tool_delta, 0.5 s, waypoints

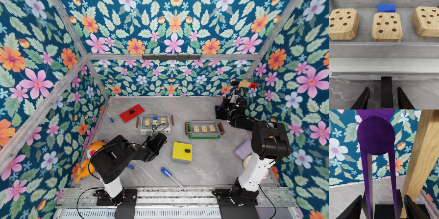R 461 618 609, 17 17 97, 98 1 -18, 60. L -67 775 391, -5 59 81, 100 1 6, 42. Camera 804, 0 77 63, 100 0 0

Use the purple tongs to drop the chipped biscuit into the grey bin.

R500500500499500499456 L502503501499501500464
